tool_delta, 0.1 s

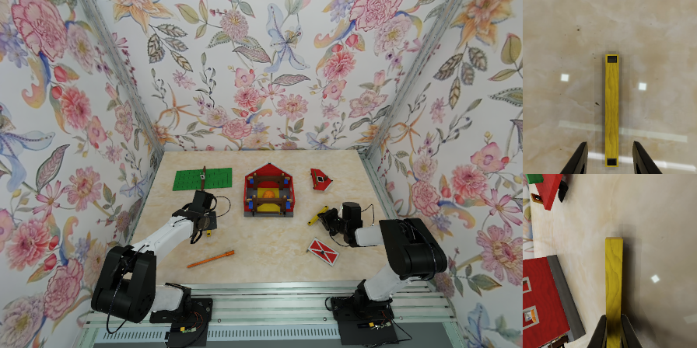R 270 854 484, -39 62 68, 43 78 -46, 10. L -218 808 431, -7 88 46, 99 0 14, 35. Camera 872, 1 76 65, 100 -1 0

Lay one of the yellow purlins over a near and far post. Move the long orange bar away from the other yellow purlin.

R495497498503498499490 L500500500500500500501
